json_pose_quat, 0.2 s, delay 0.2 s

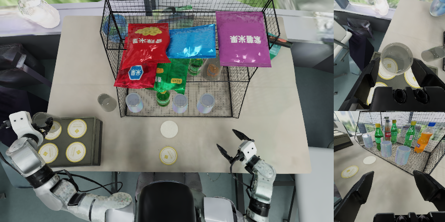R 215 -230 116, 73 59 -34, 62 -78 -1, 82. L 291 453 180, 69 21 -70, 29 -96 -1, 60. Camera 136 -3 843, 26 0 -96, -3 -100 -1
{"right": {"position": [0.215, -0.230, 0.116], "rotation": [0.193, -0.774, -0.266, -0.541], "gripper": 0.082}, "left": {"position": [0.291, 0.453, 0.180], "rotation": [0.060, -0.911, -0.131, -0.386], "gripper": 0.060}}

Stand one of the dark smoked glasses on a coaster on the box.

{"right": {"position": [0.215, -0.230, 0.117], "rotation": [0.193, -0.774, -0.266, -0.542]}, "left": {"position": [0.279, 0.467, 0.172], "rotation": [0.059, -0.906, -0.141, -0.396], "gripper": 0.044}}
